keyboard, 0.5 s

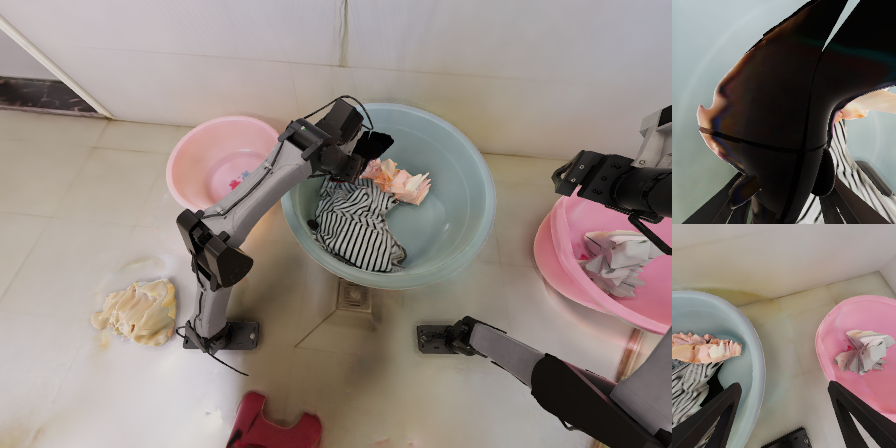R 434 354 214, 25 77 58, 92 0 -40, 91. L 24 543 374, 30 88 37, 88 -10 -47, 60. Camera 728, -1 93 37, 100 1 0

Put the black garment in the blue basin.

L> d13 f40 k5 q5 x40
